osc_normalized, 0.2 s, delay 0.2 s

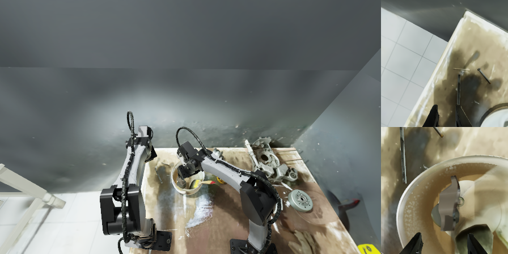R 282 108 99, 10 33 -94, 57 -79 -22, 49. L 319 314 153, 28 21 -94, 59 -81 -1, 21. Camera -79 66 854, 68 4 -73, 9 -100 3

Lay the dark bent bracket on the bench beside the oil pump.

[-0.003, 0.020, -0.152, -0.018, -0.005, 0.001, -0.04, 0.000, 0.000, 0.000, 0.000, 0.000, 0.000, 0.55]
